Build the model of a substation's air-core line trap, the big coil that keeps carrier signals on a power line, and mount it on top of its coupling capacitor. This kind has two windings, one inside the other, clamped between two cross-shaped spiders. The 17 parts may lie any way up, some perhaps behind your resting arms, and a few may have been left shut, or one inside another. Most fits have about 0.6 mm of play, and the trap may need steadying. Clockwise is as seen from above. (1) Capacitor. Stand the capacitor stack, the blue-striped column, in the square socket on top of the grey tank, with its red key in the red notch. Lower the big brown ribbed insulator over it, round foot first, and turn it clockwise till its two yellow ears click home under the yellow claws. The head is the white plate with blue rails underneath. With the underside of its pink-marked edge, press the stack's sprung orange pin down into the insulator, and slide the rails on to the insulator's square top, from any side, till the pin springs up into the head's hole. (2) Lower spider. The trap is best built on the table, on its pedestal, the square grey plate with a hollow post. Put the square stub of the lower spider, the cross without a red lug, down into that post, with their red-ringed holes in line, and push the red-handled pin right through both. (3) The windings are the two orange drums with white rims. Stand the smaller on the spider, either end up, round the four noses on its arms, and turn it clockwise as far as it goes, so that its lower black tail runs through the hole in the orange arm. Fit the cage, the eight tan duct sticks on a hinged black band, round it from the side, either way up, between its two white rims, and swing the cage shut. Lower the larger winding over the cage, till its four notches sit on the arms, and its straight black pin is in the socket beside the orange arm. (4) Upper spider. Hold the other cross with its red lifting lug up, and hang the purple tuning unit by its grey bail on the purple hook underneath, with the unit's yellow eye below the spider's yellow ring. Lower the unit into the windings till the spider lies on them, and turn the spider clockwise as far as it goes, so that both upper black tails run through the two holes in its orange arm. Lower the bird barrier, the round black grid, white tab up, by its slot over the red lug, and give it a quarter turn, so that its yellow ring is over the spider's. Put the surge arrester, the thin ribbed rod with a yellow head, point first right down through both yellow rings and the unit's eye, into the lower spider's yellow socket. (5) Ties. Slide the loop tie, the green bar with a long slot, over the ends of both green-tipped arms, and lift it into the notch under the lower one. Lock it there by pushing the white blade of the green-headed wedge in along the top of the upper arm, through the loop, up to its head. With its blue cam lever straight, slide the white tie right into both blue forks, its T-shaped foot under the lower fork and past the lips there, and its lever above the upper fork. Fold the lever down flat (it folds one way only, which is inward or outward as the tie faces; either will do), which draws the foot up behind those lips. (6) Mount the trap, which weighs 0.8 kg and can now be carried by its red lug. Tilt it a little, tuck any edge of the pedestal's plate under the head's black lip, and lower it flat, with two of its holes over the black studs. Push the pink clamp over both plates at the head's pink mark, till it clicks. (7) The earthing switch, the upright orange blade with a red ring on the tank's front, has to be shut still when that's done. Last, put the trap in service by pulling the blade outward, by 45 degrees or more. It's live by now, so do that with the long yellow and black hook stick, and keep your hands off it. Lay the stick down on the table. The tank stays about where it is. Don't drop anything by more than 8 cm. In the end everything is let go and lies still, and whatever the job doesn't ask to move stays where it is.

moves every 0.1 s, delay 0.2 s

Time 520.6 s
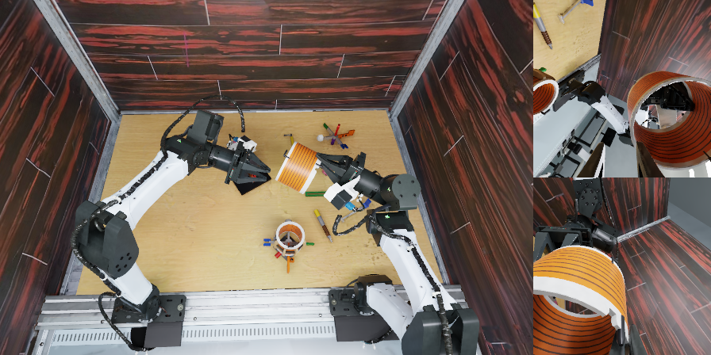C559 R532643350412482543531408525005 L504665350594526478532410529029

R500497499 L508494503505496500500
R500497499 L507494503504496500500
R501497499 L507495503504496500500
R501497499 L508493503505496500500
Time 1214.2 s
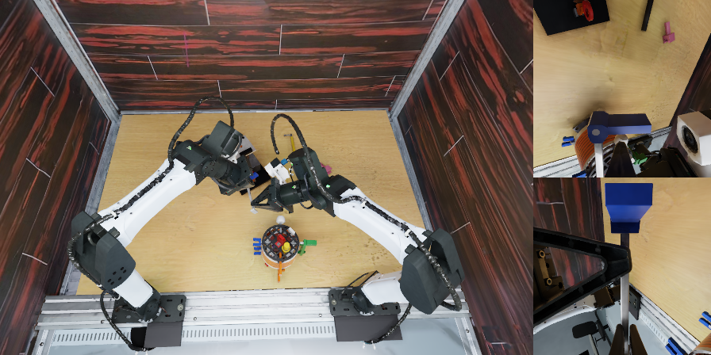C559 R494685338413550498550587501005 L494685354553583517578445529000

L499487528505499497500
L495489527505499497500
L492492527505498498500
L492495519504498499500
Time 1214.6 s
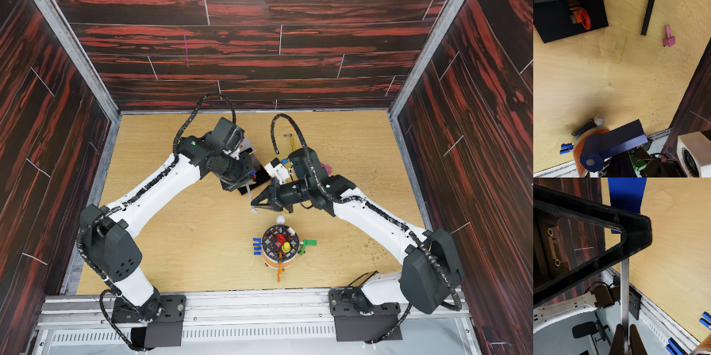C559 R494684338413550498550587501005 L495686359553583517578444528000

L492495516504499499500
L492496514504499499500
L490497515503499499500
L491498514503498499500
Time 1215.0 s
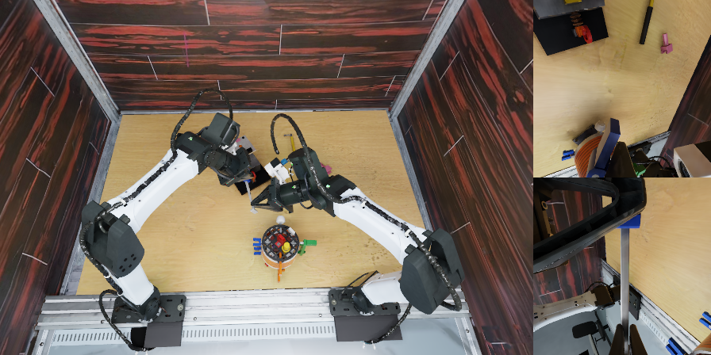C559 R494684338413550498550587501005 L493687362554582518578443528000

L490500512
L490502511
L488504511
L490503509
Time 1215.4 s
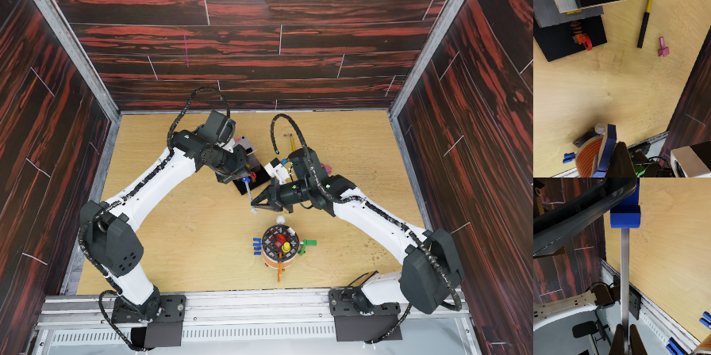C559 R494684338413550497550587501005 L491686364555581519577442527000

L493501507
L496500506
L496500506
L496500506
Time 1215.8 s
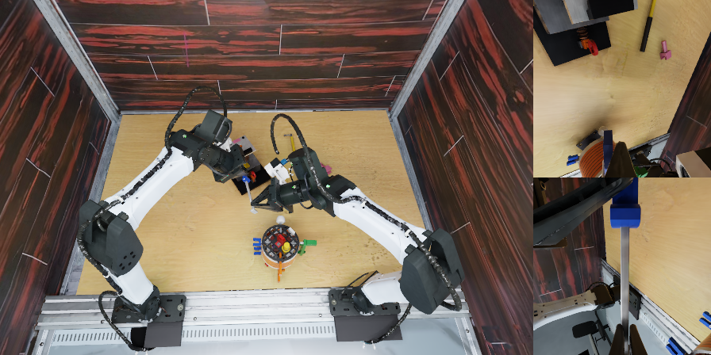C559 R494684338413550497550587501005 L489687365554582519577442527000

L496500506
L496500505
L496500506
L496500505
L496500504
L497500504
L497500504
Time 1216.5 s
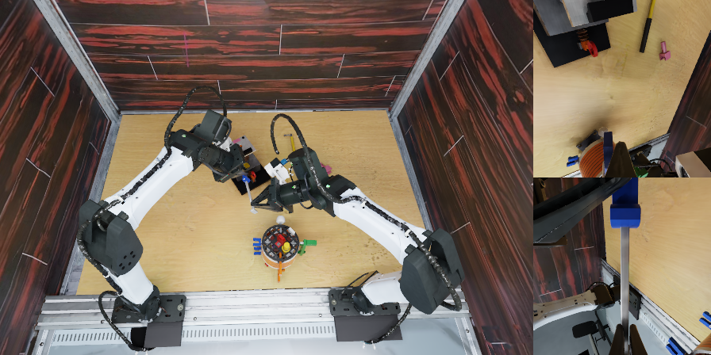C559 R494684338413550497550587501005 L489687366555581520577442527000

L497500504
L497500504
L497500504
L497500503
L498500502
L498500501
L498500501
hold
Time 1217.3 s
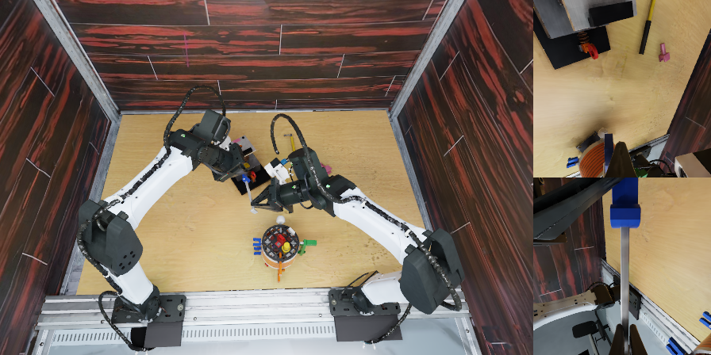C559 R494684338413550497550587501005 L489687366555581520576442527000

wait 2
L502499499
L504498497
L504498496
L503498496500500501500
L502498497
L502498497
L498493496
L494489496
L488480493
L483471490
L485472492
L489475493
L495481494
L499482496
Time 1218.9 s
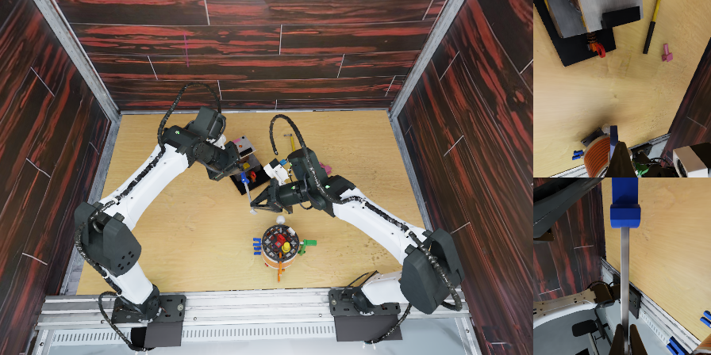C559 R494684337413550497550587502005 L485685365553583519577444529000

L500481498503501498500
L500481499504500497500
L501481500504500497500
L501481500504500497500
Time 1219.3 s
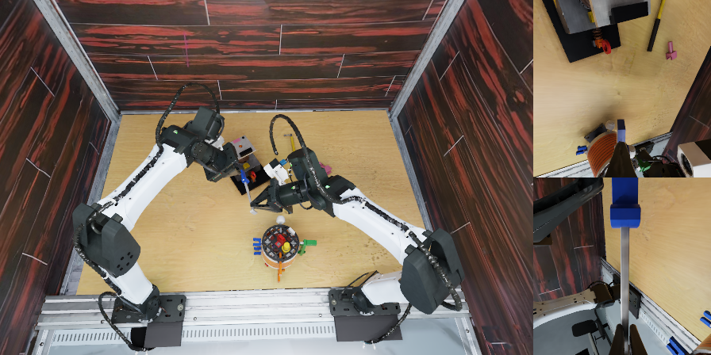C559 R494685337413550497550587502005 L484685364552584517578445530000

L501481500504500497500
L501481500504500497500
L501481500504500497500
L501481500504500497500
L501483499503500497500
L501487499503500498500
L500494499
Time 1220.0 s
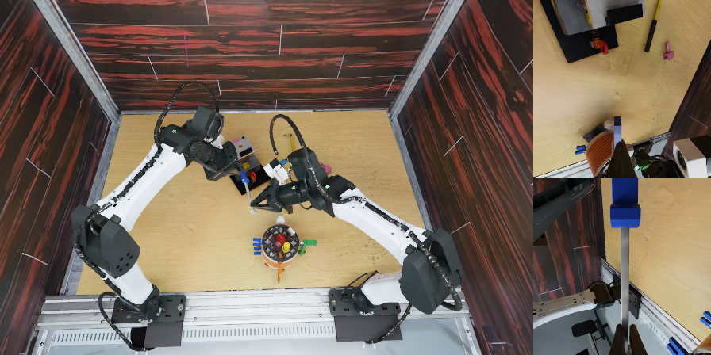C559 R494685337413550497550587502005 L484682364553583519578444529000

hold
hold
hold
L495497494496500498540
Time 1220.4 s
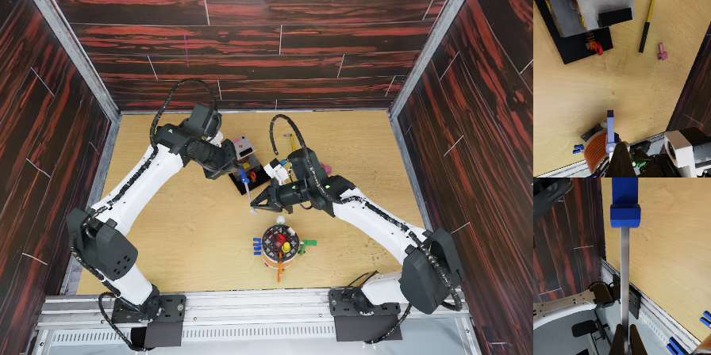C559 R494685338413550497550587502005 L484680364554582521577443528000

L490494489492501496540
L486492483489502491527
L487489479487503487500
L489488474485505482500
L491491471483506479500
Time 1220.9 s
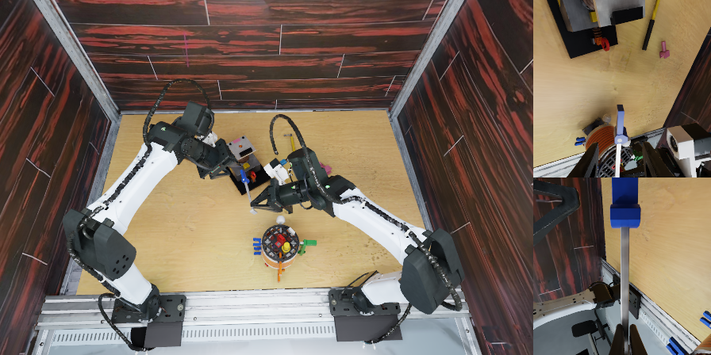C559 R494685338413550497550587502005 L480678363556581517574441532040

L493493469482506477500
L495490470482505475500
R505488503 L497485472485505473500
R511476506501500499496 L498481474487504472500
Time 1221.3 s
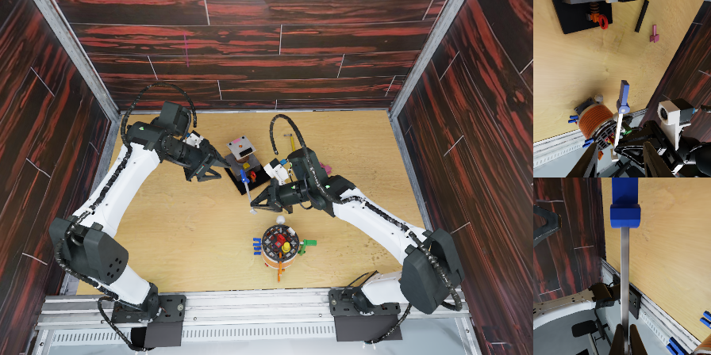C559 R494684338413550497550587502005 L475674358570571508563433540041

R519466507505499498496 L500483478489504476500
R524465503507497497496 L503486482491504479500
R526471497507496496496 L504488486493504482500
R529479496511495494496 L505493488494503485500
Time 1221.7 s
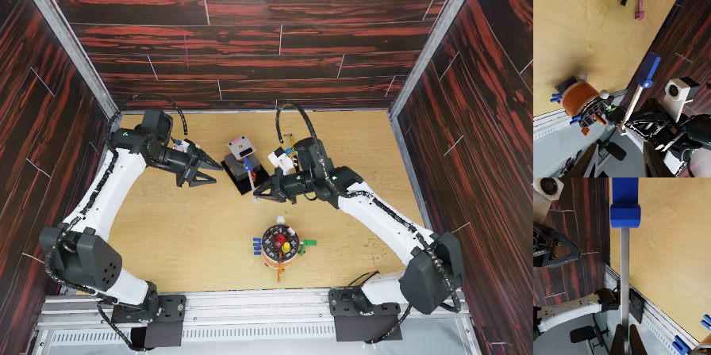C559 R497675343413549503549587506005 L472670353584554502547425546041

R531486496514494492496 L506494490496503486500
R530494497518493490496 L506496492497502489500
R527499498520492489496 L505497495497502492500
R524506500521492488496 L504498497497501494500
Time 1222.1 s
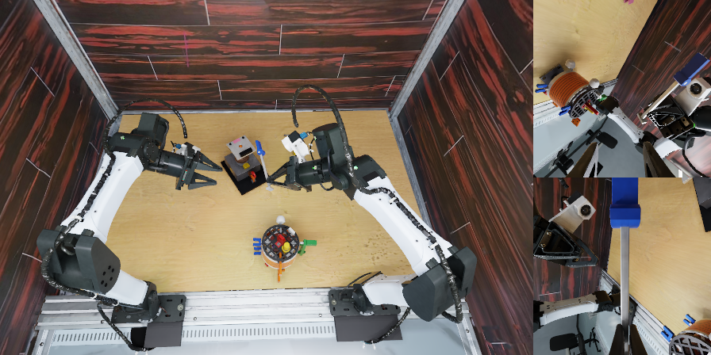C559 R505665346414550511552583520005 L473668350589545500540421547041

R522509502522493487496 L503499497496501495500
R520512504522493486496 L503500497496501495500
R518514505522493485496 L503500496495501495500
R517519506521493484496 L503500496495501495500
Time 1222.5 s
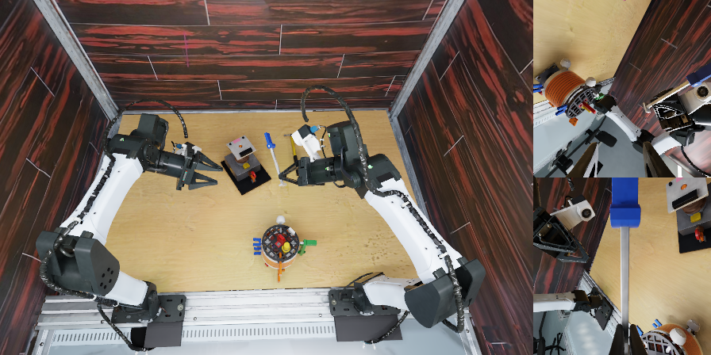C559 R513663348418554519557571541005 L473667350590543500538419545041

R516524507520493483496 L503501496495501496500
R513527507520493482496 L503501496495501496500
R510526508521493482496 L503501496496501496500
R508524510522493482496 L503501496496501496500
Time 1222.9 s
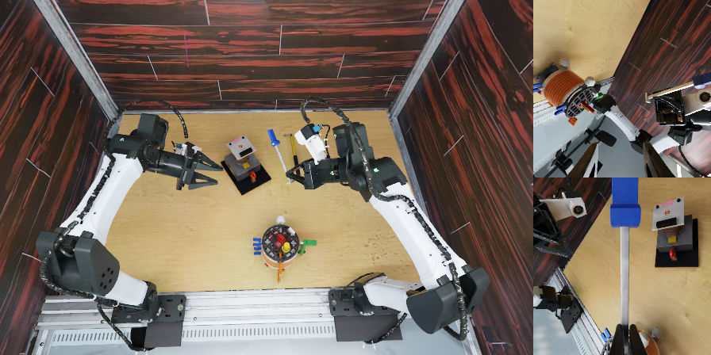C559 R517665351424558528562552560005 L473667350591542500538419546041

R507523511522493482496 L503501496496501496500
R504523512522492482496 L503501496495501496500
R502524512522492482496 L502502496495501496500
R499523512522493481496 L502502497496501497500
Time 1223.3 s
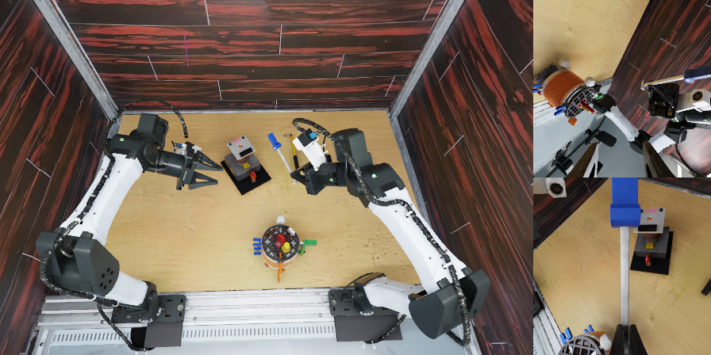C559 R521671354432563538564527572005 L473666350591542500537419545041

R498522512522494481496 L502502497496501497500
R496520512522494481496 L502502497496501497500
R495520512522495482496 L502502497496501497500
R493519511523496482496 L502502497496501497500
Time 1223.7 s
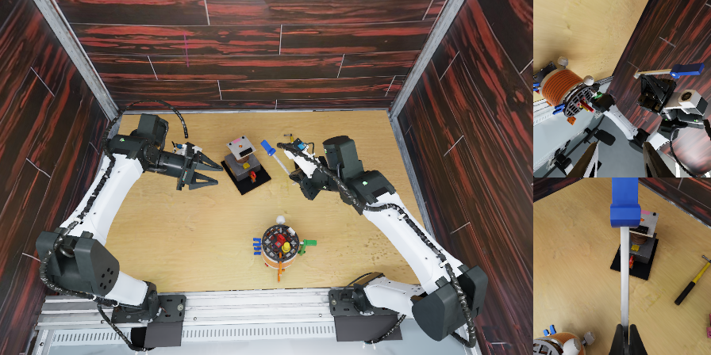C559 R520677356439565546561500579005 L473666350591541500537419546041

R492518510523496482496 L502503497496501497500
R490515508524497482496 L502503497496501498500
R489512508525498483496 L502503498496501498500
R488510504525499484496 L501502498496501498500
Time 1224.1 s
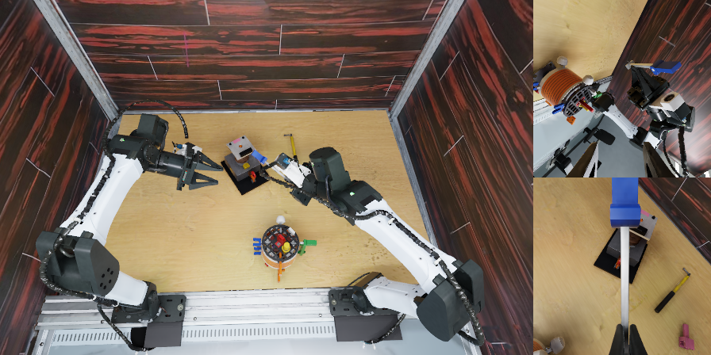C559 R517683358446564556553474581005 L473666350591541499537419546041

R488508503526500485496 L502502498496501498500
R488503500525502487496 L502502498496501498500
R489500498525503489496 L501502498496501498500
R490495495523504491496 L501502498496501498500
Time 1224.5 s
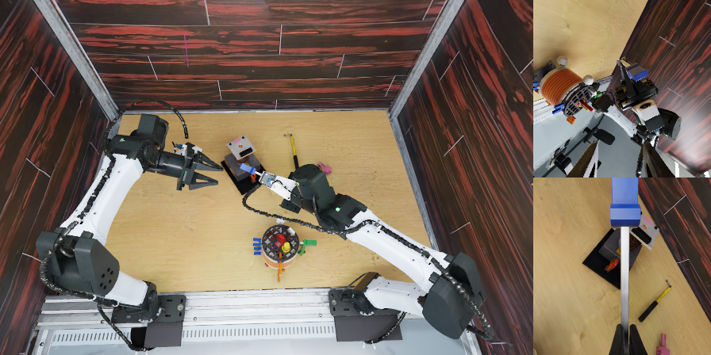C559 R512687356452558566542449575005 L473666350591541499537419546041

R493493494522505493496 L502502498496501498500
R495488493519506495496 L502502498497501498500
R498487494516506497496 L501502498497501498500
R501487495513506498496 L501502498497501498500
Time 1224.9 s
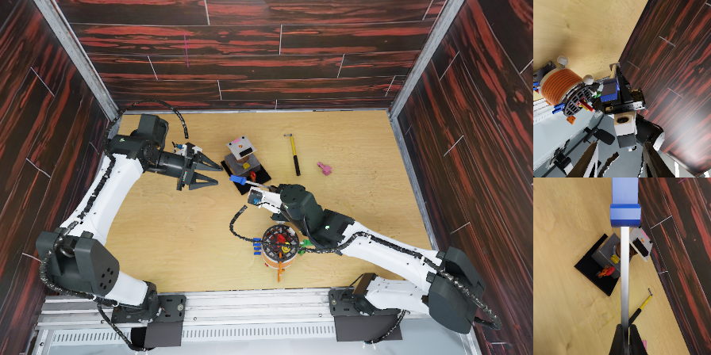C559 R507688352456547576534430563005 L473666350591541499537419546041

R502491496510505499496 L502502498497501498500
R503494497507505499496 L502502498497501498500
R503495498505504499496 L502502498497501498500
R504495498503504499496 L501502498496501498500
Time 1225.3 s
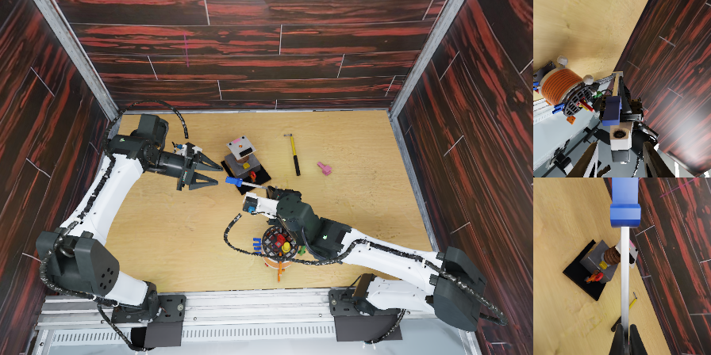C559 R505683350458538582534423553005 L473666350591541499537419546041

R503494498503503499496 L502502498497501498500
R502495498502502500496 L501502498497501498500
R502497499 L501503498497501498500
R502499499 L501503498497501498500
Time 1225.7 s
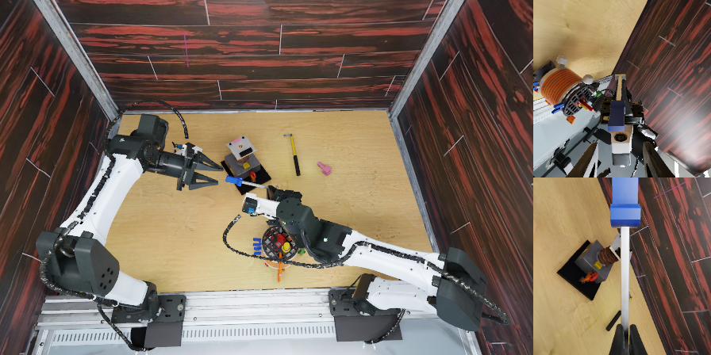C559 R505681349459535584535421550005 L473666350591541499536419546041

L501503498497501498500
L501503498497501498500
L501503498497501498500
L501503499497500499500
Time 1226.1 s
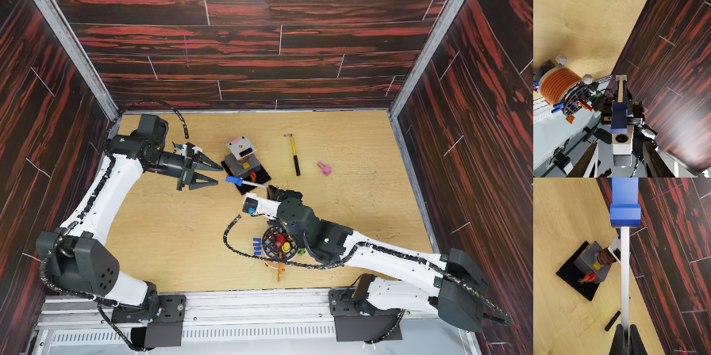C559 R506680349459535584535421550005 L474666350592540499536419546041

L501504499497500499500
L501503499497500499500
L501503499
hold
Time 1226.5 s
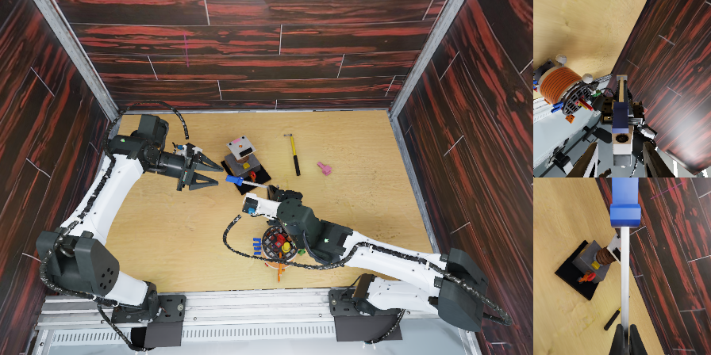C559 R506680349460534585535420549005 L474666349592540499536419547041

L501502500
hold
hold
hold
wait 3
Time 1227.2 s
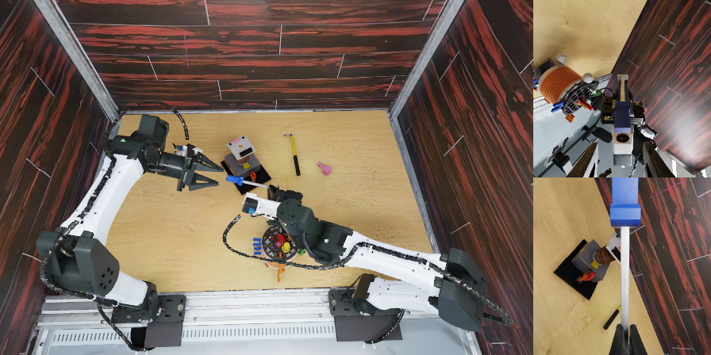C559 R506680349460534585535420548005 L474666349592540498536419547041

L500502500
L500502500
hold
hold
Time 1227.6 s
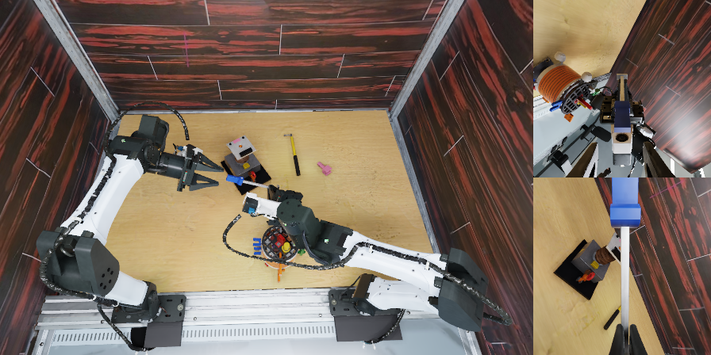C559 R506680349460534585536420548005 L474666349592539498535419548041

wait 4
L503502500
L506503500
L508503500
L510502500
L510501500
L509500500
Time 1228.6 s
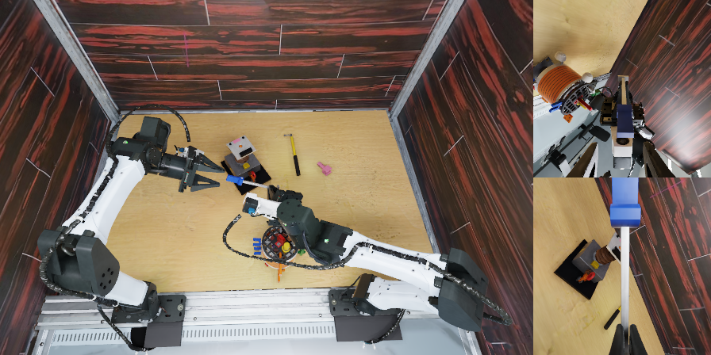C559 R506680349460534585536420549005 L475668349592539498534420550041

L508499500503500501500
L509499500504500502500
L508498500504499502500
L508499500504499502500
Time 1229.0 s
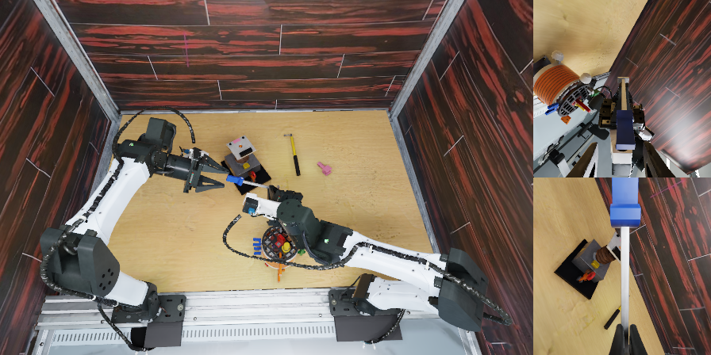C559 R506680349460534585536420549005 L477669349593538497534421551041

L507500501504498502500
L506498501505498503500
L506498501505498503500
L507498501506498502500
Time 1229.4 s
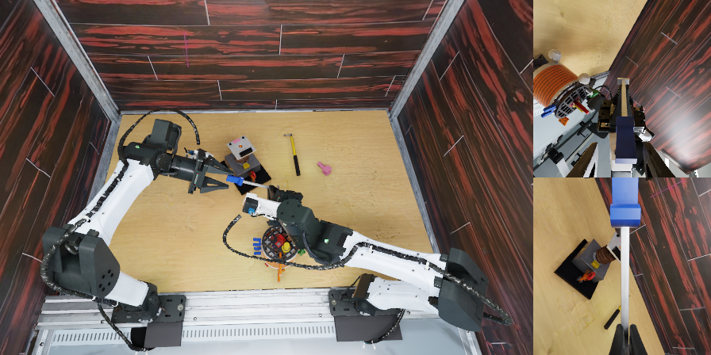C559 R506680349460534585536420549005 L480670349593537496534421551041

L505498501505499502500
L506498501505499502500
L507497502506498502500
L506498502505498502500
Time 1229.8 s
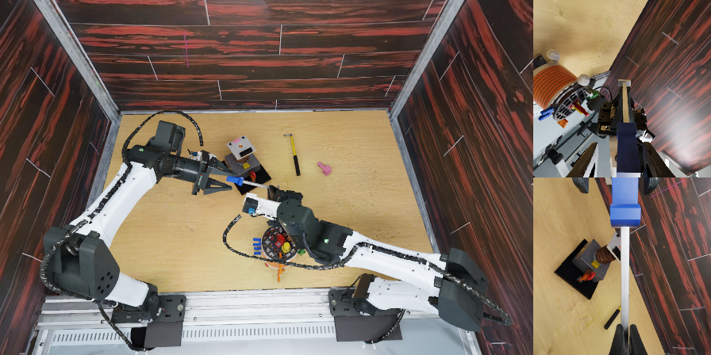C559 R506680349460534585536420549005 L482671349593537495534421551041

L506499502505498503500
L506497503506498502500
L507498502506498502500
L506498502505498502500
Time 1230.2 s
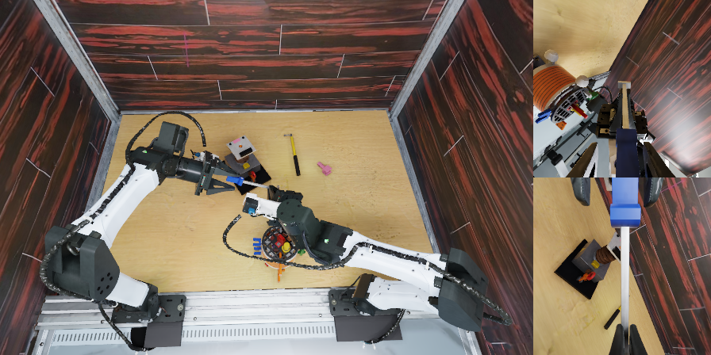C559 R506680349460534585536420549005 L484672349593537495534421551041

L504497502505498502500
L502495503506498502500
L501495502506498502500
L500495502506498502500
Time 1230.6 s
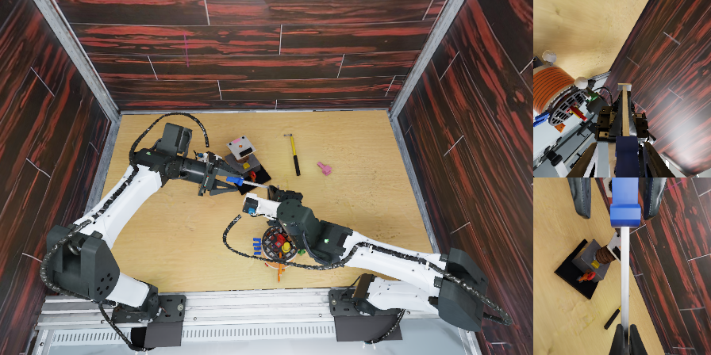C559 R506680349460534585536420549005 L486673349593537495534421551041

L500495502505498502500
L500495501505498502500
L500495501505498502500
L500495501506498502500
L500495501506499502500
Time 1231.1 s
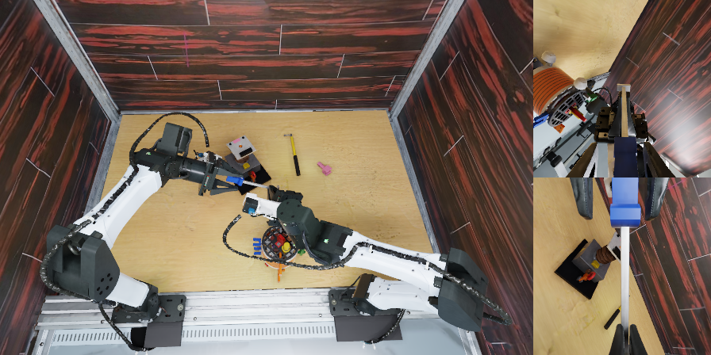C559 R506680349460534585536420549005 L486673349593538496534421552041

L500495501506499502500
L500495501506499502500
L500495501506499502500
L500495501506499502500
L500495501506499502500
L500495501506499502500
L500495501505499502500
L500495501505499501500
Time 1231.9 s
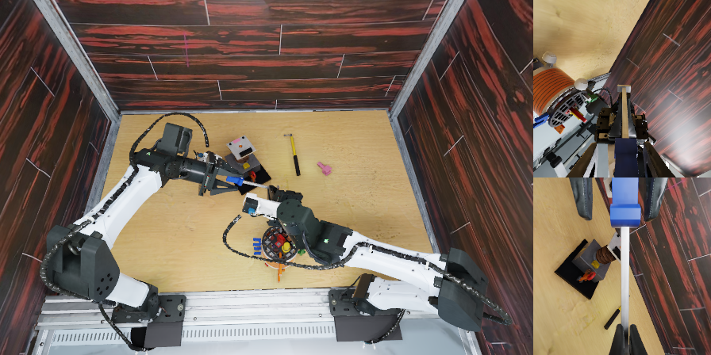C559 R506680349460534585536420549005 L486673349592538496535422551041

L500496501503499500500
L501497502
L501498501
L501499501
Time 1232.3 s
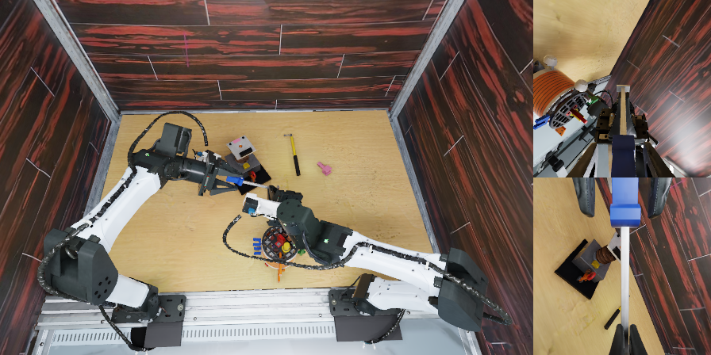C559 R506680349460534585536420549005 L486672349592539498535420549041

L500499501
L500499501501500500460
L500499501501500500460
L500499501501500500481
